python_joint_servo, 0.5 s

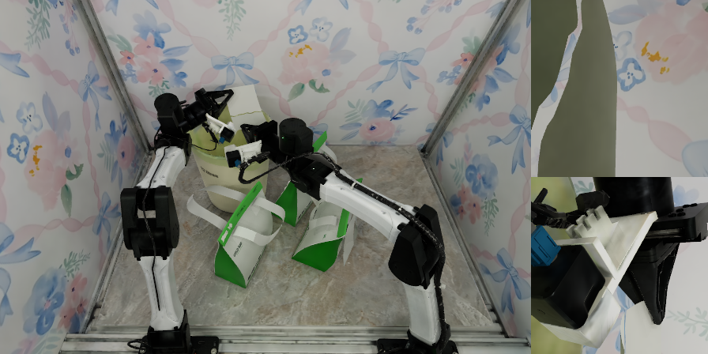R joints 45 119 111 4 2 -88, 461 144 371, 73 68 -7, 8 2 100, 0. L joints 3 120 103 33 54 102, 576 197 394, 60 -78 17, 43 14 -89, 0. Camera -143 84 899, 64 1 -77, 1 -100 0
right.servo_j([0.791, 2.079, 1.939, 0.076, 0.029, -1.539])
right.gripper.move(0.000)
left.servo_j([0.052, 2.087, 1.796, 0.582, 0.940, 1.781])
left.gripper.move(0.000)

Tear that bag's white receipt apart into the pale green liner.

right.servo_j([0.807, 1.994, 1.843, 0.120, 0.031, -1.519])
left.servo_j([0.075, 2.181, 1.956, 0.428, 0.966, 1.752])
